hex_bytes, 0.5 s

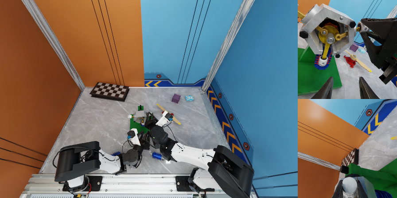R 3 592 374, -22 10 97, 50 87 3, 21. L -27 672 297, 37 5 93, 82 -48 -30, 43. Camera 796, -1 77 64, 100 1 0

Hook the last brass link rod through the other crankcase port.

80D8037F9800800800FFF800800800800800800894
